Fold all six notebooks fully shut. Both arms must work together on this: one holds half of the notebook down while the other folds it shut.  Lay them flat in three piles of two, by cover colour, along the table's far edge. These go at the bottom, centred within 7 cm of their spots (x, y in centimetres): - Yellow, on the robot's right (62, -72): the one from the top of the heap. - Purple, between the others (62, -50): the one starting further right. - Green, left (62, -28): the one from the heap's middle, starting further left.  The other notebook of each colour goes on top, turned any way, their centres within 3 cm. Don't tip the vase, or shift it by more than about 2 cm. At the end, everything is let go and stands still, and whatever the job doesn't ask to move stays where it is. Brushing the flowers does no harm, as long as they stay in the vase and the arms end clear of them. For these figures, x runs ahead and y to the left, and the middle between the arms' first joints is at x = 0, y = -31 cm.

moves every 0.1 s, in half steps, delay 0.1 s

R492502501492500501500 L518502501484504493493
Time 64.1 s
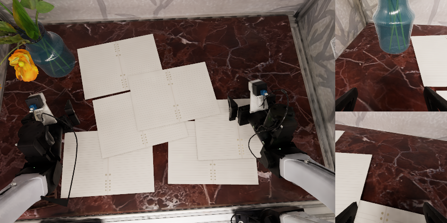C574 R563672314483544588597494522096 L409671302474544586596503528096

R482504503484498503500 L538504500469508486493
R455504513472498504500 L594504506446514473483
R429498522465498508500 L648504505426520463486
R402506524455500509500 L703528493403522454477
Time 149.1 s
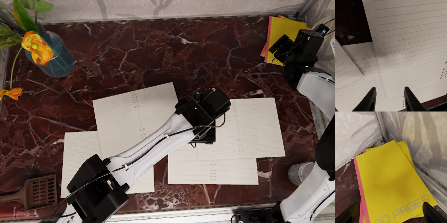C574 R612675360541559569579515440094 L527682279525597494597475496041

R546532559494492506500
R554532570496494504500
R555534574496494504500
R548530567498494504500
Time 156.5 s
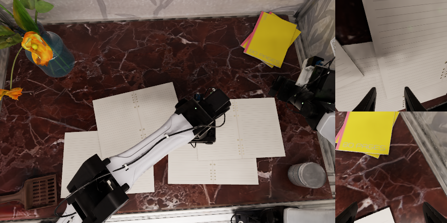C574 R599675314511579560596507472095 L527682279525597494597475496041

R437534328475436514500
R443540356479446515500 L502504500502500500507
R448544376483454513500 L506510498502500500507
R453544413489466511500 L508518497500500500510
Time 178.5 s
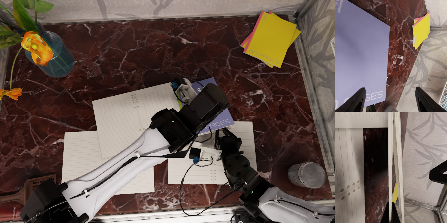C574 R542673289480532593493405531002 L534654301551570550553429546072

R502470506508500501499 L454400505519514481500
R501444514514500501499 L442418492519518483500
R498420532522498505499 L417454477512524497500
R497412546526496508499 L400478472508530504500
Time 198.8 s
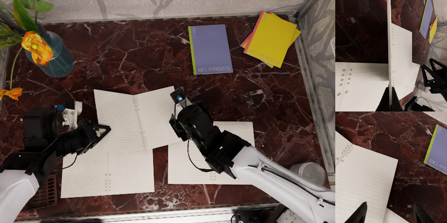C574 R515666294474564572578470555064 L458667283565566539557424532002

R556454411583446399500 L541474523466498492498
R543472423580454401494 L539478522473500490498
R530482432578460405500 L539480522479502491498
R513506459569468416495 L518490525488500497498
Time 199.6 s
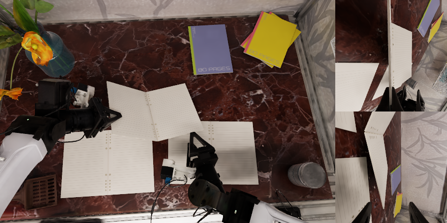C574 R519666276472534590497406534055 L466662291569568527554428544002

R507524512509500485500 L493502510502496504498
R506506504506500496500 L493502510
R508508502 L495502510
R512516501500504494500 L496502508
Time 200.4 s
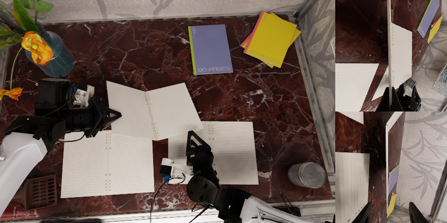C574 R520669277473532591491405531055 L465662291568568528554428544002

L498504504
hold
hold
hold
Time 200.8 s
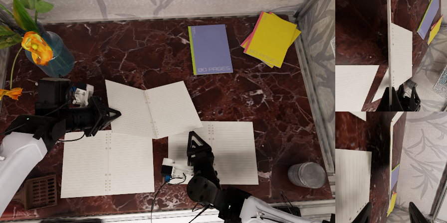C574 R520669278474532591491405530055 L465662292567568529554428544002

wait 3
R481492519502496506500
R462486538505492512500
R459492552505492510488
R457496553503490508488
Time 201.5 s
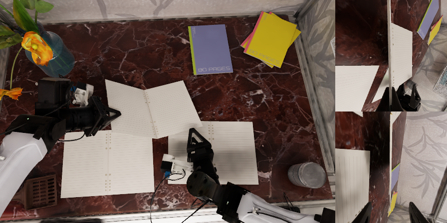C574 R520670282475531592492405530049 L465662292567568529554428544002

R465498546504492504475
R472502536502492502481
R479502521502492500474
R483500511500494500483
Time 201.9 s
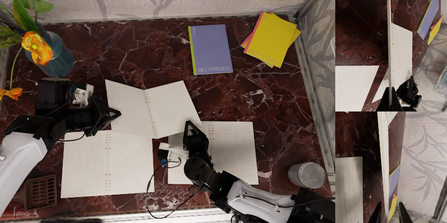C574 R518672289476531592493405530016 L465662292567568529554428544002

R484496505500494500484 L504498498500500498498
R484496501500494500494 L508494501500500496498
R484496501 L514488503499496490514
R484494501 L520484505497490486512
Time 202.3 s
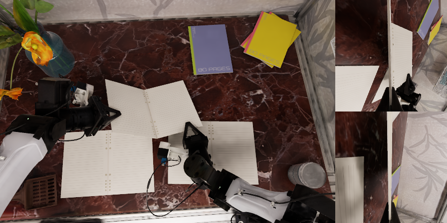C574 R518673289476532592492405531002 L465662292567568529554428545004

R484492501 L529474524499480492527
R486492501 L536466540500474502518
R484492501 L554448558508472504528
R486492501 L568428572516470503519
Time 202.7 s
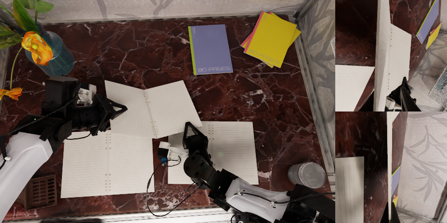C574 R518673289476532592492405531002 L470661295563570533550431552040

R486492501 L581422575522470499526
R486492501 L588424572524472500517
R490494501 L592434566526474498515
R492494499 L592440562528476496506
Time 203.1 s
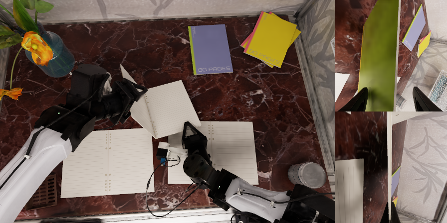C574 R517673290474532591492405531002 L486653304557569545548427550068

R498496500 L591460550526478494500
L590472542527478492500
L582492529522482493500
L577502519520484493500
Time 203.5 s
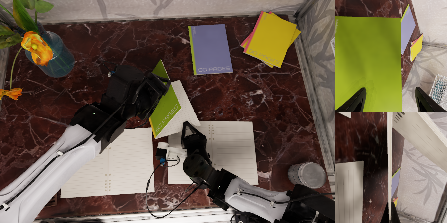C574 R516673290473532591492405531002 L501654308553565554545424547071

L558520500510492499500
R500496502 L545534481500498504500
R500496502 L513480487498504502500
R500496502 L486424497498508498500
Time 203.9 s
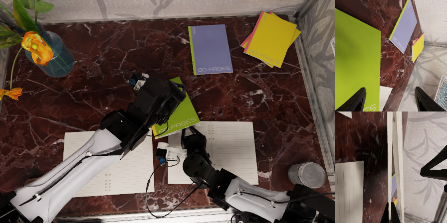C574 R516673289473532591491405531002 L509660305551566555547425547071

R502492502 L466402498502508494500
R504488504504504500499 L454394495509510491500
R505458512512506503499 L438418470508514493500
R507428518520510505499 L427442453506518496500
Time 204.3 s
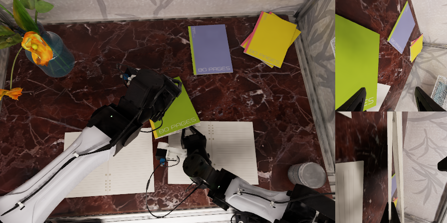C574 R516673290474532591491405530002 L503649306552565556546424546071

R498418532524508505499 L404480428499526508500
R491420546524508505499 L389502413495534518500
R480436563520506503499 L374516394494546526500
R475448575516504501499 L367526383494554530500
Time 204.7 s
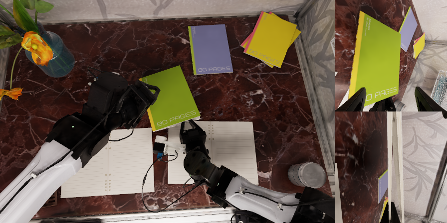C574 R514661296476521595495402520002 L484649297551570549555429544071

R472468590512504499499 L360540373494564536500
R470482598508504497499 L358552369492570538500
R469498608504506496499 L358566371490574539500
R467508612502506494499 L358576375488576539500
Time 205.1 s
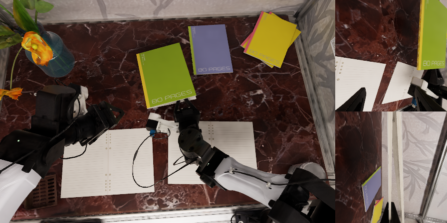C574 R510657312482515597497401515002 L456656283545582534576444533071

R469522610498506494499 L365584385482576537500
R471534606494506494499 L370588396480574537500
R476548593490506495499 L391584411478568531500
R479554583488508497499 L403582420478562527500
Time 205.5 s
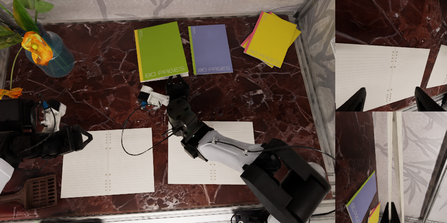C574 R505658331488513598499401513002 L432670270534593514592464516071

R484560563486506497499 L426566441483552521500
R489564551484508499499 L441558458487542515500
R496560532486504497499 L468544474490528507500
R497556520488502497499 L483534485494516504500
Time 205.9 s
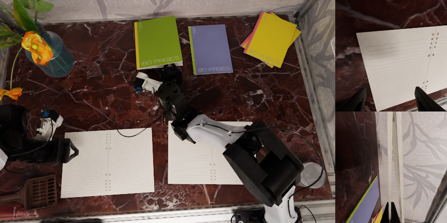C574 R502665341492517598499401517002 L421680264527596499596473501071

R501542508490500497499 L497518492498510500500
R502528506492500499499 L501508492
R502518504 L502502492
R502512504 L505500490
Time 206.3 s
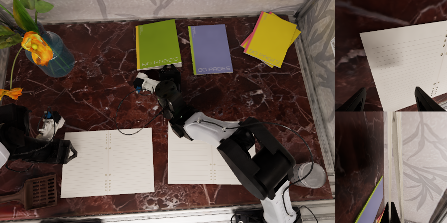C574 R502669341492519598497402519002 L419682264525597498597475498071

R502514504 L505500488
R502514504 L507500488
R502514502 L507500488
R500512500 L507498490
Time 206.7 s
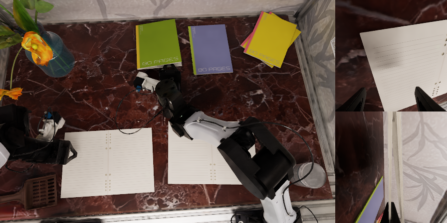C574 R503669342492520598498402520002 L419683264525597497597475497071

R498508500 L506496494
R498504500 L506496496
L506496496
L504496498
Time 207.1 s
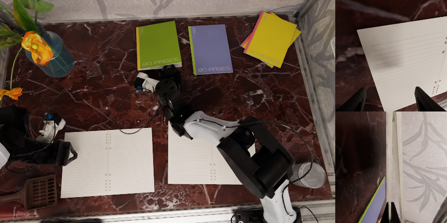C574 R502670342492521597498402521002 L420683263526597496597474497071

hold
hold
hold
hold
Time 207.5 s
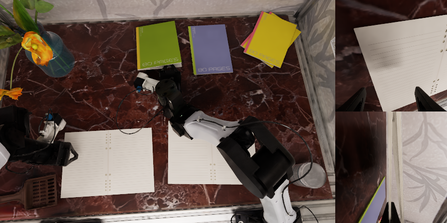C574 R502670342492521597498402521002 L420683263527596496596473497071

hold
hold
hold
hold
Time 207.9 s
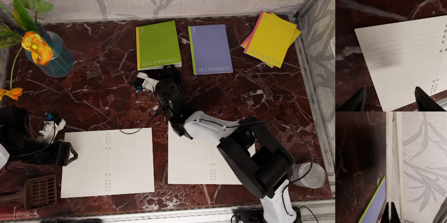C574 R502670342492521597498402521002 L420682263527596497596473497071

hold
R500510500504500502499
R500520500506500504499
R500530500506500502499
R502534498
R504542492502500498499
R507550488498500496499
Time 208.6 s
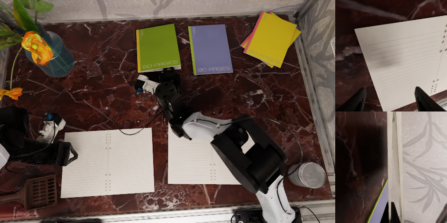C574 R502676342492521597498402521002 L420682263527596497596473497071

R507552482478500495514
R507552476458498495506
R508556472446498493505
R508542472446498493500
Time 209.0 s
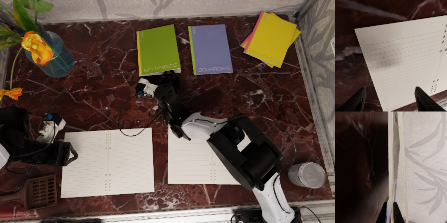C574 R503685340493533594497405532007 L420682263527596497596473497071

R510518471448500493511
R512512465448500493510
R511502449452500493512
R508488434460498495507
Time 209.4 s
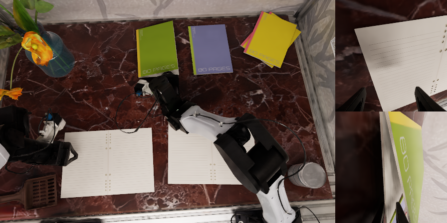C574 R502687338493552585497414551020 L420682263527596497596473497071

R515474419466504498510
R522468407470508500507
R506458406477526521509
R494458409478542539506
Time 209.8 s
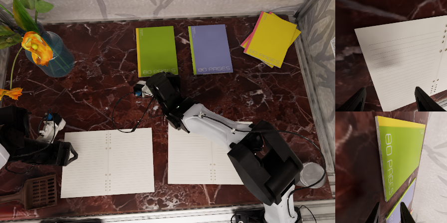C574 R502679330493560580504420560032 L420682263527596497596473497071

R484470397474560557514
R481472383470572570511
R481474357467582582519
R480476338464592590514
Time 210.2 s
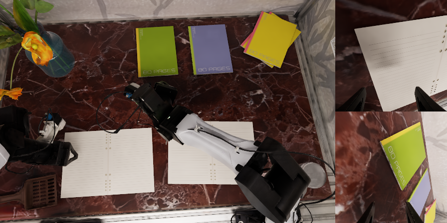C574 R494675315493566574546436562052 L420682263527596497596473497071

R477484324460600594521
R479502316456604595514
R487526323452604589519 L500506502
R491540331451602585512 L500512502
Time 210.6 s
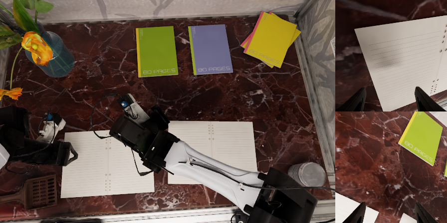C574 R482672289487573567590481539077 L420682263527596497596473497071

R499558362456584565514 L500520504500500500505
R505566390465564546508 L498526504500502500505
R513564429479538521506 L498528504
R517564455488516505500 L500528504
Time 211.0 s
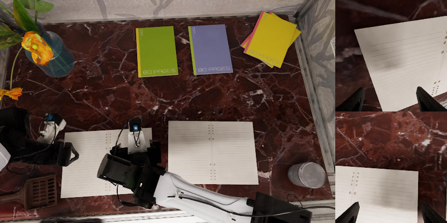C574 R475678270481579558598517508091 L420684263526596497596474497075

R524564475494506494500 L500528502
R531568482495500486500 L500526502
R535562486497498482500 L500524502
R535556486497498482500 L500522502
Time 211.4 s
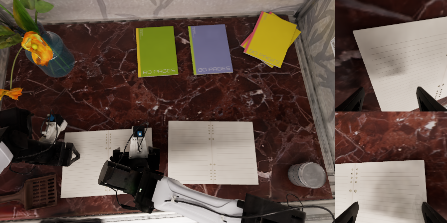C574 R475683269481579558598521505092 L420686263526596498596474497075

R538548494497500482500 L500520502
R542542503497502480500 L500520502
R544538501497500480500 L500518500
R542534497497500480500 L500516500
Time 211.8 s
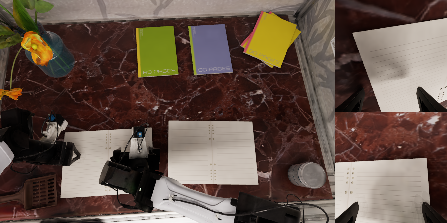C574 R475685269481579558598520504092 L420687264526596498596474497075

R540532497497500480500 L502514498
R540532495497500480500 L502512498
R541532493497498480500 L502512498
R541530493497498480500 L502510498
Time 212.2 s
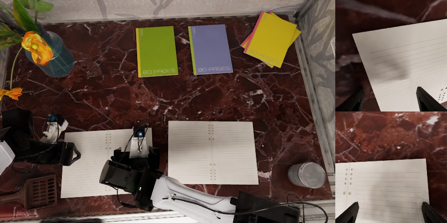C574 R475685269481579558598520504092 L420688263526596497596474497075

R538530494497500482500 L500506498
R530522496499500484500 L500506500
R526518496499500486500 L500506498
R524518498499500488500 L500506500
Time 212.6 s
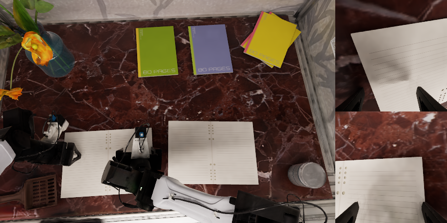C574 R477687269484580558598517504092 L420688263526596497596473496075

R522518497499500490500 L500506500
R518516497499500492500 L500506500
R506508496 L500506500
R502508494 L500506500
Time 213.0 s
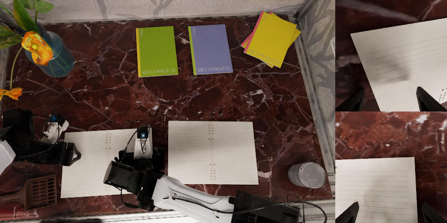C574 R480688269488580559599512504092 L420688263526596497596473496075

R500508494 L500506500
R498506494 L500506500
R498506494 L500506500
R498506494 L500506500
R498506494 L500506500
R498506494 L500506500
R498506496 L500506500
R498506496 L500506500
R498506496 L500506500
R498506496 L500506500
R498506496 L500506500
R498504496 L500506500
R498504496 L500506500
R498504496 L500506500
R498504496 L500506500
R498506496 L500506500
R498504496496500502483 L500508500500500500486
